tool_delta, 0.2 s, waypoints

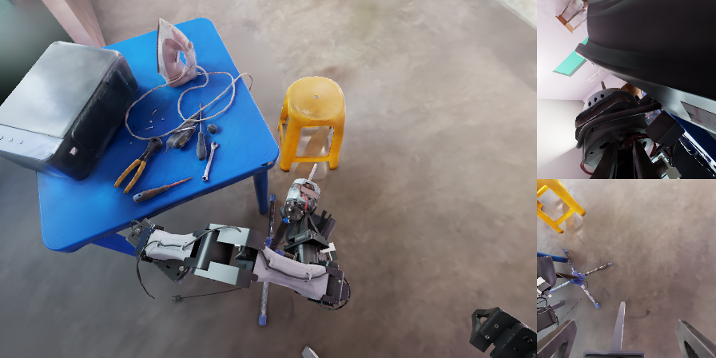R 387 504 -59, 27 89 36, 80 0 -60, 92. L 99 729 193, 6 27 96, -66 73 -16, 16. Camera 803, 0 92 39, 100 0 0

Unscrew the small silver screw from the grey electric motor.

L500498503500500500499
